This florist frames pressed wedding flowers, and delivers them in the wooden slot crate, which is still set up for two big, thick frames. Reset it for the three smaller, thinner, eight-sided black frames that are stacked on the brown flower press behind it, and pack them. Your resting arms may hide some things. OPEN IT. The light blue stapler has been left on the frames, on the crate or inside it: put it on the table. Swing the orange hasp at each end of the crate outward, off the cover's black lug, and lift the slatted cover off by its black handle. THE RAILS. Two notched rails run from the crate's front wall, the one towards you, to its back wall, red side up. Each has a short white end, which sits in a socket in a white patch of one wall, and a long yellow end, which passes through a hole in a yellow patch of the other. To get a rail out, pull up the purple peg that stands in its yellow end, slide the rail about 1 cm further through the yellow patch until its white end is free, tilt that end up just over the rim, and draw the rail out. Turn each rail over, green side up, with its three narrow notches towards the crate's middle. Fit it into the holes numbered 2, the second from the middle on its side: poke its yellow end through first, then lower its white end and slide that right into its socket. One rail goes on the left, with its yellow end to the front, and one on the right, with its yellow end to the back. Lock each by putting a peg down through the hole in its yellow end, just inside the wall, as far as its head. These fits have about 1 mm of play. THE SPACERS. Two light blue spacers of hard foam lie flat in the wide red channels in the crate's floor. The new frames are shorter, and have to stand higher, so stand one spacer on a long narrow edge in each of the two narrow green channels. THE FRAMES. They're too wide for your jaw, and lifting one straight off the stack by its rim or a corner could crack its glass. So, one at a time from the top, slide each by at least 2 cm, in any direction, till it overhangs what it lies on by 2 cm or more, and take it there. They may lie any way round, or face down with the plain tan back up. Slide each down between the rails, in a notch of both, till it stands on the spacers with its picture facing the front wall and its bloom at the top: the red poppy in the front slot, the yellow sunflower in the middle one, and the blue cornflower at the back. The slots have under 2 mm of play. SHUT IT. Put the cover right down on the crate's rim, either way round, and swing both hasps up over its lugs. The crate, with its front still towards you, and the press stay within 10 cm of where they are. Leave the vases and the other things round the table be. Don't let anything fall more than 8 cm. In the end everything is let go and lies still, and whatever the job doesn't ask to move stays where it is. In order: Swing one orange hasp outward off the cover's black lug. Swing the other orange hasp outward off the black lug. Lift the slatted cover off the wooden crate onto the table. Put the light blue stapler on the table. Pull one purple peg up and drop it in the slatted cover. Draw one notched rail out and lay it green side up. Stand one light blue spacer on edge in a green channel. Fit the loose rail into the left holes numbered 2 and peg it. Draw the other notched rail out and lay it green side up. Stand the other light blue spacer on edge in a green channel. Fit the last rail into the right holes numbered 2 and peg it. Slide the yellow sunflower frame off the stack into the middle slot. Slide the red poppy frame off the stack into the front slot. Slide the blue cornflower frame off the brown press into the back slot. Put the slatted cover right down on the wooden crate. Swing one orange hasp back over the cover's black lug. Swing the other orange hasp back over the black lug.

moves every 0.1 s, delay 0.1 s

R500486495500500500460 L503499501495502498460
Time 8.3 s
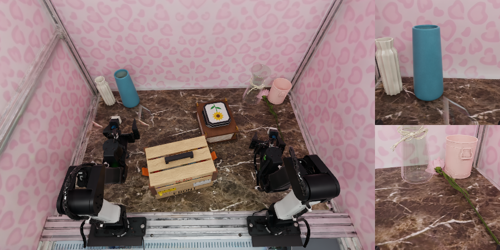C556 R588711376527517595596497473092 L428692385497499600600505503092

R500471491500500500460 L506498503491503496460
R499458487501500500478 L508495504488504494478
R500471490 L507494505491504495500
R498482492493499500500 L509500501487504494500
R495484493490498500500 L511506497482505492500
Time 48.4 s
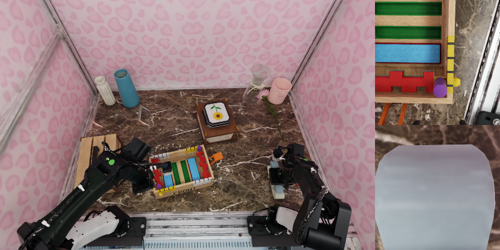C556 R593734327503599516600497498058 L464698315534594507519500402032

hold
hold
hold
R500485499 L505512501
R500471498 L509524501500499500500
R499469497 L510528502
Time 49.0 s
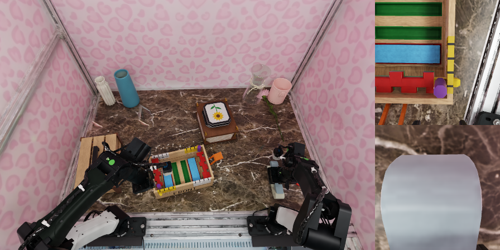C556 R594730329504598517600497498059 L465700315534594506518500402032

R497466493 L508527503
R495467487495499501500 L507522507502497499500
R495473486494499501500 L505518507502497499500
R492475489495495502500 L503518506502497500500
R488478491494491503500 L502519505
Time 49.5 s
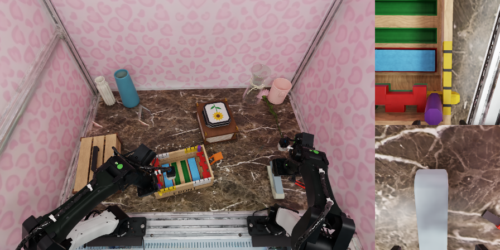C556 R594716331505598521600496498059 L467707314535594506519499402032

R482481496495484503500 L501516504
R478485501496478504500 L500511504
R474492502496475505500 L501505505
R474493503496474506500 L500505504
R473492504498473506500 L499505503
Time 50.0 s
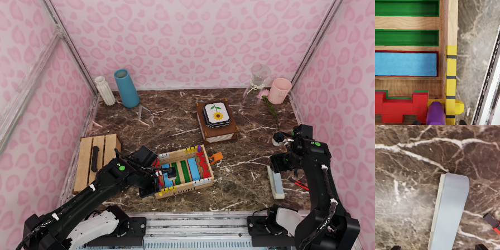C556 R589708333499598520598497519059 L468710315536593506519499402032

R473491505499472506500 L499505502
R472491504499472506500 L498505501
R471491503499472506500 L498504501
R470490502499472506500 L499503501
R470490501500472506500
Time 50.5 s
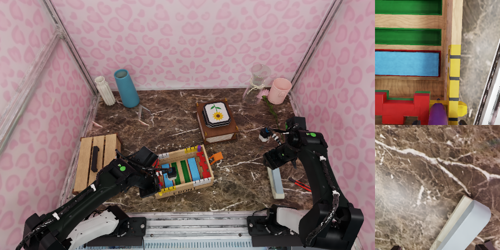C556 R580703338486597520585501553059 L468711315535593508521501402032

R470490500500472506500
R470491500500472506500
R470491499500472507500
R470491498500472507500
R469490496500472507500
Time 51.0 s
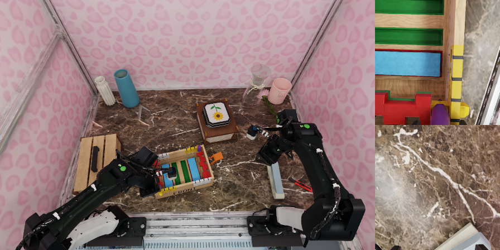C556 R571698342476595519564501576059 L468711316534594508521501402032

R468490496501472507500
R468490495501472507500
R469490494500472507500
R470490493500474507500
R473492492500477507500
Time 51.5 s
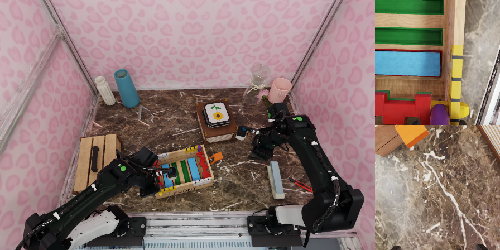C556 R560692344464592514532498595059 L468711316534594508521501402032

R477494490499481506500
R484497491497487505500
R487498491497489504500
R488499492497490504500
R487499491497489504500
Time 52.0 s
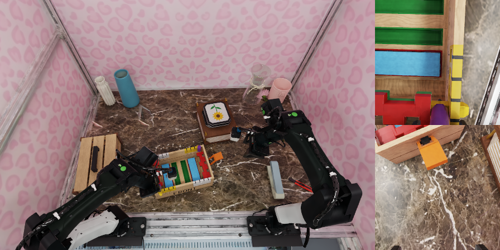C556 R555690344459591511517495598059 L468712316534594508521501402032

R486498492497489504500
R486499492497490504500
R487498492497490504500
R490500492496493504500
R492501493496495503500
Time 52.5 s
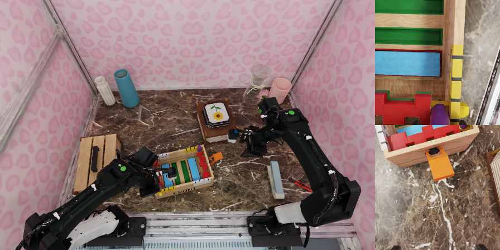C556 R551688344456589509505493600059 L468712316534594508521501402032

R494502492495497502500
R495502492495497502500
R495502493495498502500
R496503493495498502500
R496502494495499502500
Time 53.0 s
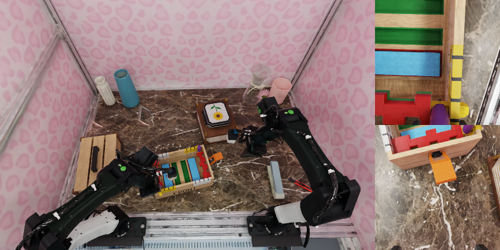C556 R550689343455589506503494600059 L468712316534594508521501402032

R497501496497499501500
R498501497
hold
hold
hold
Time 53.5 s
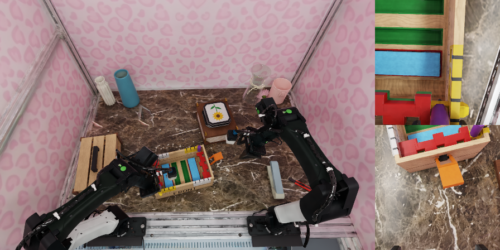C556 R549689342453588503502497600059 L468712316534594508521501402032

hold
L500500500500501500468
L500500500500501500468
L500499500500500500486
L500499500500500500486
L500499500500500500486
R487501505500498499479 L500494500
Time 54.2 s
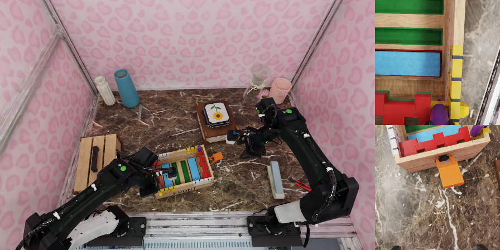C556 R549689342453588503502497600059 L468712315534594508521501402014

R473502510500496498479 L500490500
R465502515500496498488 L500486500
R463503517501498497500 L500479500
R463504517502500497500 L500474500
R464503515502500497500 L500473500
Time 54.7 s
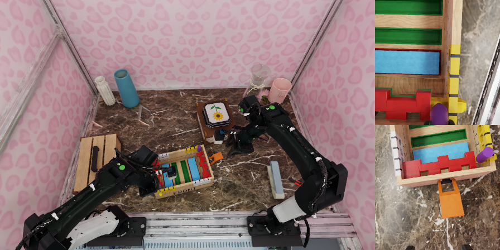C556 R537690343454589497492500600038 L468708315534594508521500402014

R462504514502501497500 L498469501
R461505513503501497500 L497466501
R462506511503501497500 L496464501500499500490
R461506508503501498500 L486472508501496500490
R461506507503502498500 L474482515501492500490
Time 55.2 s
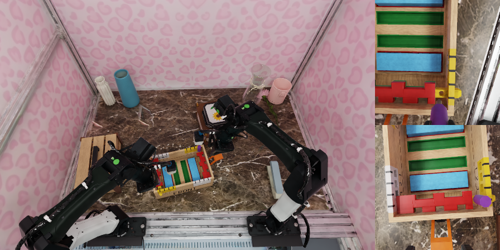C556 R519692344457590493485501599038 L467695317535593509521502402014

R462506506503502499500 L469488518502491501490
R462506504504502499500 L469489520503493501490
R462507503504502499500 L470487523505495500490
R460507502504502499500 L467488526505495500490
R471505505504503499500 L478490518504499500490
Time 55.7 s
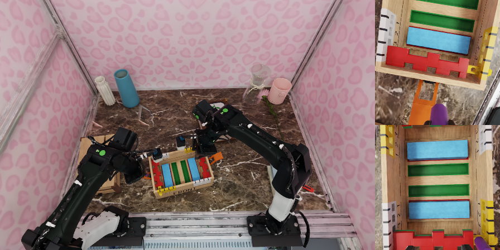C556 R503695341458591491480500598038 L453693326531594517537504407014

R472505504503503500500 L479489518504500500490
R471505501503503500500 L477487521505500500490
R463506497504501500500 L469486528505497500490
R471506499504501500500 L479488520504500500490
R472507498504502500500 L480489519504502500490
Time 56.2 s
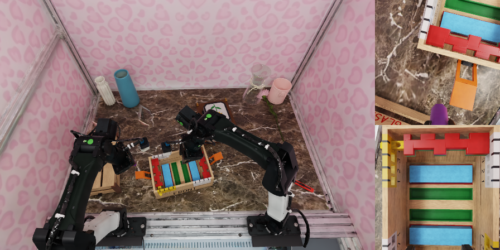C556 R493697337459591490477500597038 L443692334528594521542507410014

R471507498503503501500 L477488521503502500490
R464507495504502501500 L469486527503499500490
R470506497503502501500 L478489521503500500490
R482504503503503501500 L479491519503502500490
R493501511503505501500 L476491520503502499490
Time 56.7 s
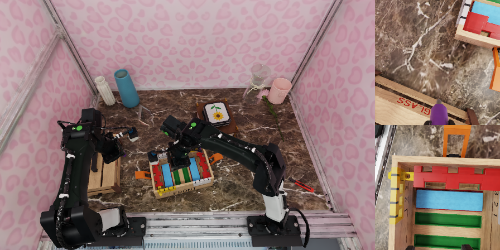C556 R482700330460591488473501596038 L433690343527594522543509410014

R496499513504505501500 L467490527503501499490
R496499513504504501500 L477492520503501499490
R496499513504504501500 L478494518502503499490
R496500511503503501500 L475494520503503499490
R498501508502503501500 L466495526503502499490
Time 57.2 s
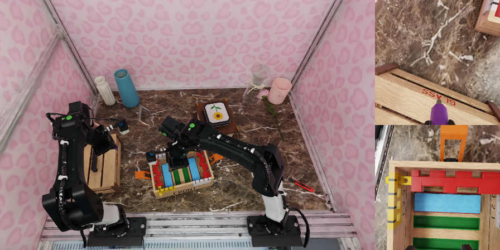C556 R481699332459591491476499597038 L423689351527594523544509411014

R500502505 L476497518
R500502502 L477499517502503499490
R501503500 L475499519502503499490
R502503499 L468500524502502499490
R502503498 L476501516
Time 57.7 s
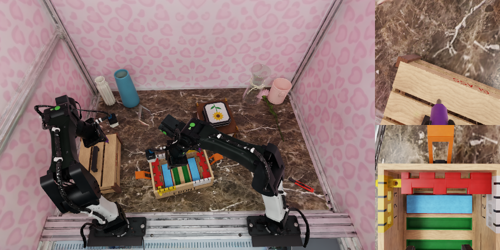C556 R480699334458590494478496598038 L409690361526593524543511410014

R502503498 L482505511500502498490
R502502498 L486506509
R501501498 L485508510499501497490
L487508508
L491507506499500498490
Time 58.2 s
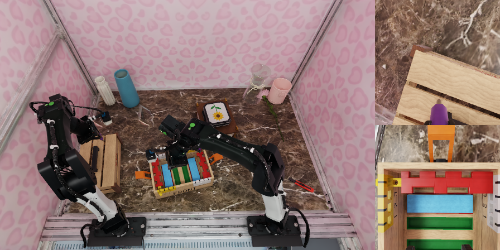C556 R480699334458591494478497598038 L403695365528594520541507409014

L496505504498500498490
L498505503
L498506503498500498490
L498506502498500498490
L499508501497500498490
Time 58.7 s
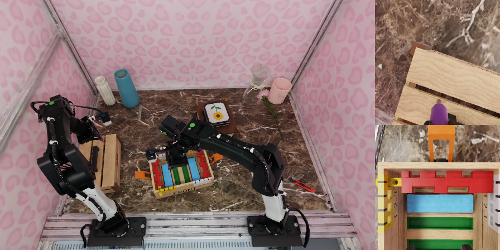C556 R480699334458591494478497598038 L402698365530594518541504409014

L499508501497500498490
L499505501
L499503501
hold
hold
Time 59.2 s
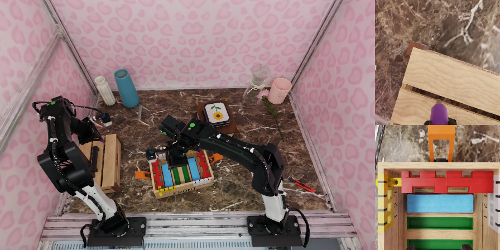C556 R480699334458591494478497598038 L402700365531594516541502409014

hold
R494514498 L497500500
R487527497 L497500500
R485530499 L497499500
R479534500 L496497500
R475533499502501502500 L496497501
R477527500502501503500 L496497500
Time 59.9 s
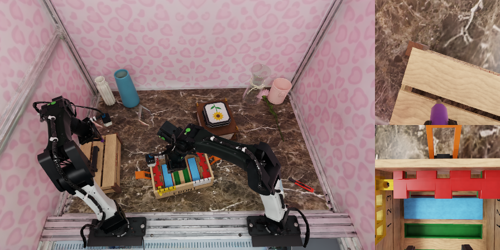C556 R478711333461592491479500598038 L402701366531594515540502408014

R480524501503501503500 L497502499
R484521503503501503500 L497505499498499498490
R488514504503501503500 L497506499498499498490
R488512503503501502500 L497509499496499498490
R488511501503501502500 L498509499496499498490
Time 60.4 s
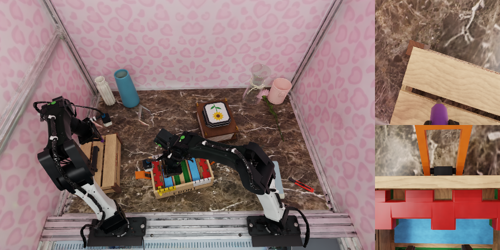C556 R475718332460591492479500598038 L401702366532594514540500408014

R487509501 L498510499498499499490
R488507500 L498510499
R488505500 L498510498501499500490
R490502501 L499511497501499500490
R490499502 L499510497503499501490
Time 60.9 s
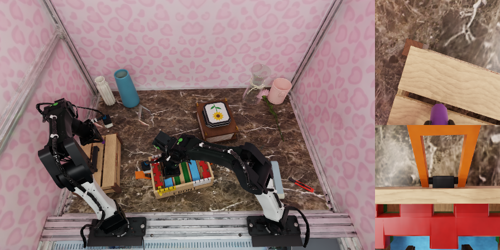C556 R473721332460591492479500598038 L401707366533594512540498408014

R491497503502500502500 L498507498504499502490
R491497504502500502500 L498503498504499502490
R491497504503500502500 L498501499503499502490
R491497503503500502500 L498501499
R493497503 L498501499
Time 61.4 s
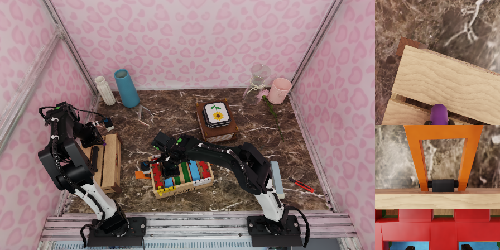C556 R472721332460591493480499598038 L401709366532594514540500408014

R494498502 L499501498
R496499502 L499501497
L499501497
L499501498
L498501499
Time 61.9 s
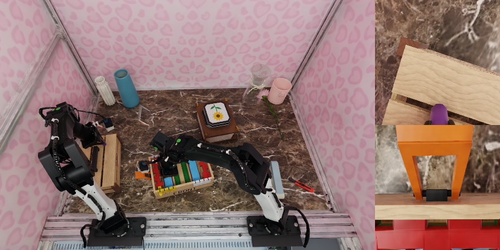C556 R471721332459591494480497598038 L401709365531594515540502409014

L498501499
L498501499
L499501499
L499501499
L499501499
hold
R500500499499500500462 L499501499500500500516
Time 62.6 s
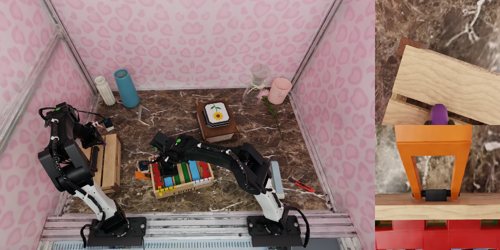C556 R471721332459591494480497598038 L401709365532594516541502409014

R500500500500500500462 L499501499500500500516
R500499500500500500482 L499500499500500500514
R500500500500500500482 L501497500
R500500500500500500482 L502496501
L502496501
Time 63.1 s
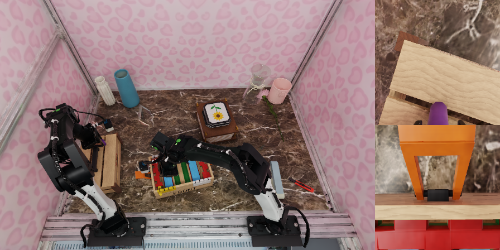C556 R471721332459591494480497598018 L401710365531594515541501409029

R501499496 L503483501
R503499493 L504469501
R504498489 L515460499502502497500
R505498486 L526459495502503494500
R505498486 L540466487502503490500
R505498487 L549468486504504487500
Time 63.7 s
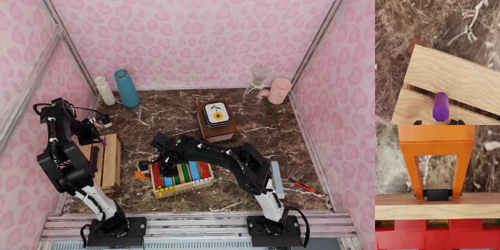C556 R471721332458591495481496598018 L403700365532593517540503408029

R505498487 L549473487505503487500
R505499487 L549477484504503485500
R505498487 L548481484503503485500
R505498487 L545482485503503485500
R505498487 L535486489502502488500
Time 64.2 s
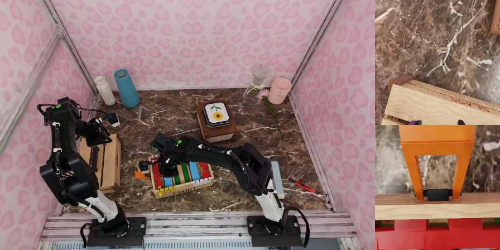C556 R471721332457590496481495598018 L419692360544587521536504407029

R505499488497499498490 L531487490502502489500
R505499488497499498490 L528489490501502490500
R505499489497499499490 L527489489501502490500
R505499489497499499490 L525489490501502491500
R505498489497499498490 L522490491501501492500
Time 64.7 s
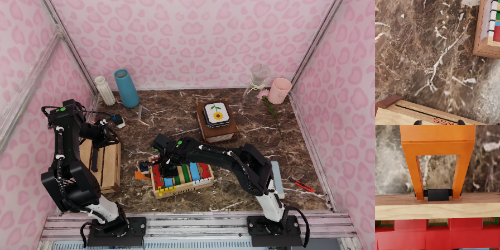C556 R471721332457590497481494598018 L426689357551584521534504406029

R505498489497498498490 L520491492501501492500
R505499489497498498490 L519492493500501493500
R505499489497498498490 L518492493500501493500
R505499489497498498490 L518492493500501493500
R504498495 L517493493500501494500
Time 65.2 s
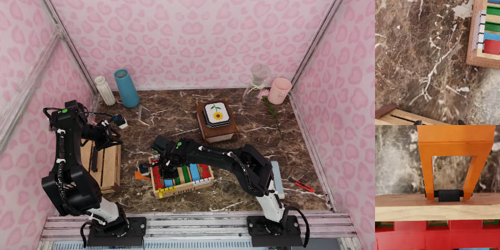C556 R471721329459591495480496598018 L430688356554581522533503406029

R502497504 L514494494500501495500
R501497505 L512495495500501495500
R501497504 L510496496500501495500
R501497504 L509496496500501496500
R500497502 L509496496500501496500
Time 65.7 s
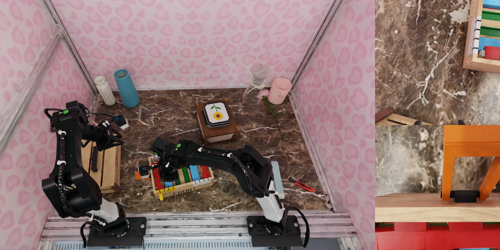C556 R471721328460591494479497598018 L432687355556580522533503406029

R500497501 L509496496500501496500
R499498501 L508496497500501497500
R499498501 L506497498
R499498501 L503499499
R499498501
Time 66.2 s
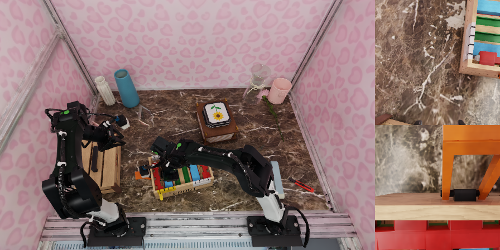C556 R472721328460591493479498598018 L434686354558578522532502405029

R499498501
R499498501
R499498501
R499498501
R499498501
R500498501
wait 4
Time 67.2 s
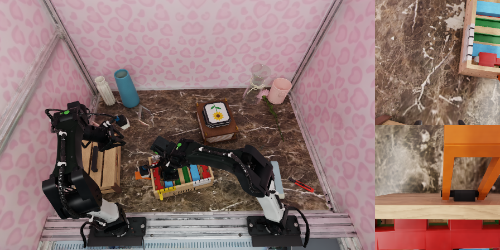C556 R472721328459591493478498598018 L434686354559578522532502405029

hold
R499498501505501501490
R499495501510501502490
R498493502514502503490
R498491505517502503490
R497490506518502504490
R495490507519502505490
R495491511515502504490
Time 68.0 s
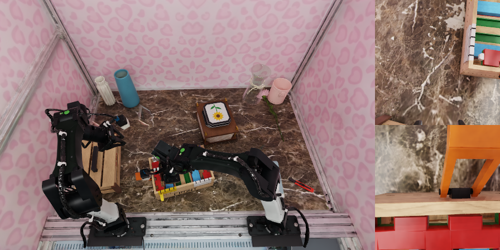C556 R472718328456590507479482596018 L434686354559578522532502405029

R494492514511502503490
R493494517508503503490
R493494516507503503490
R492493517507503503490
R491492519507503503490
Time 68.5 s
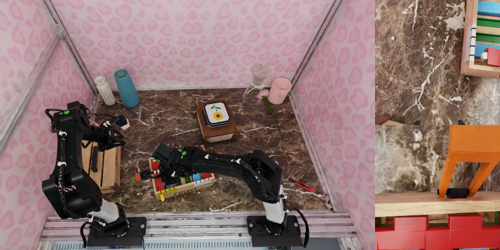C556 R472718328455589509477479595018 L434686354559578522532502405029

R491492521507503503490
R491492521507503503490
R491492520506504503490
R491492520506504503490
R490492520506504503490
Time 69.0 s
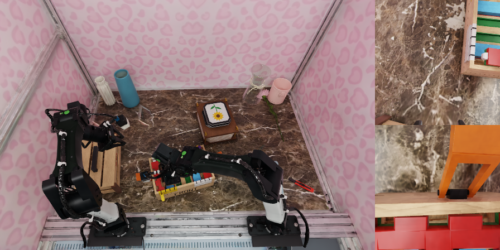C556 R472718328456589509476478595018 L434686354559578522532502405029

R490492521506504503490
R489492521506505504490
R490494519506504504490
R492496515505503504490
R493497511504502503490
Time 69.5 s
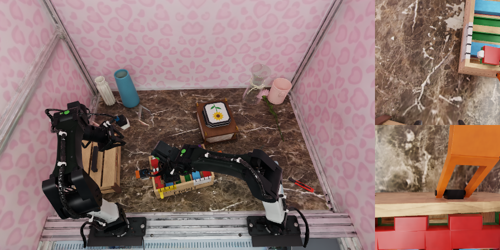C556 R472716330456589512478476595018 L434686354559578522532502405029

R493497507503501503490
R494497504502501503490
R495497502
R495497501
R498499498
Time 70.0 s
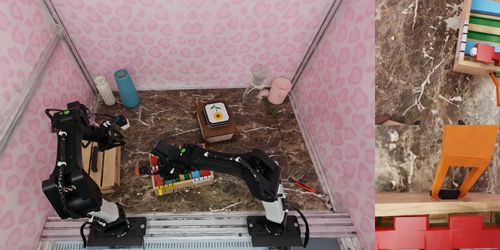C556 R470716334454587517481472594018 L434686354559578521532502405029

R498499496
R499499496
R499501497
R499502498
R499503499499500500490
R499504499
R499505500499501500490
R499506501
R498505503
R498504506
R498503506
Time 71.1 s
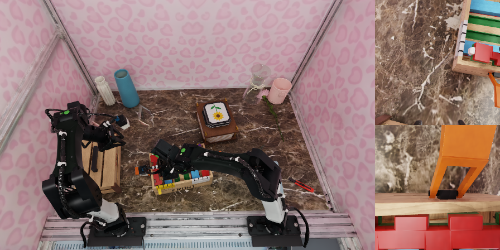C556 R470716335454587518482471594018 L434686354559578522532502405029

R499505504
R500506500497499498490
R500507499496499498490
R501509496496499497490
R502510493495499497490
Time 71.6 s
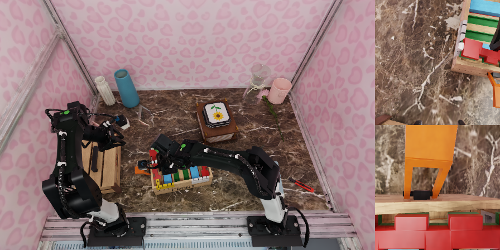C556 R468714340452585521483468593018 L434686354559578522532502405029

R503511490495499497490
R503511489495499497490
R503511489495499497490
R503512489495499497490
R503511490495499497490
R503511490495499497490
R503511491495500497490
R504510492496500497490
R504509493497500497490
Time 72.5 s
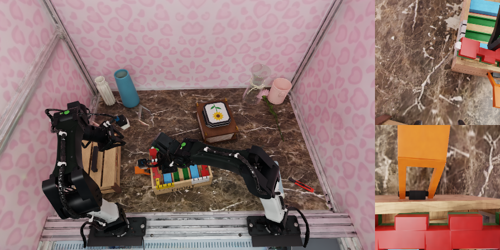C556 R469714340452585519484470594018 L434686354559578522532502405029

R504508494498499497490
R503507495498499497490
R503506496
R503504497
R502502499
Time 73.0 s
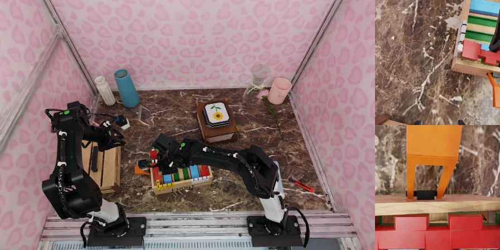C556 R469716339453586517484473595018 L434686354559578522532502405029

R502502499
R502502499
R502502500
R502502500
R502501500
R502501500
R502501500
R502502500
R502502500
R502502500
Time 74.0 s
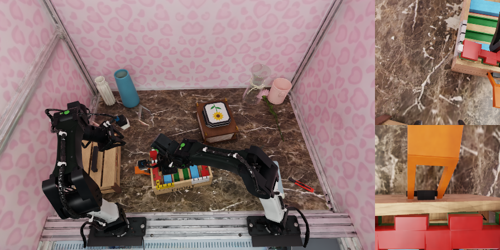C556 R469716339453587517484472595018 L434686354559578522532502405029

R501500505
R500499508500501499490
R499498512
R499498512
R498497514
R497496517502502502490
